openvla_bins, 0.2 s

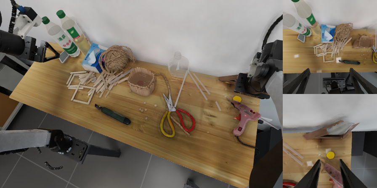R 388 -18 579, 28 11 95, 92 27 -30, 46. L -328 -142 526, 32 -2 95, 92 25 -31, 93. Camera 651, -17 -41 -90

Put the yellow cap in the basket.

129 134 135 121 126 130 130 128 128 128 128 128 128 255
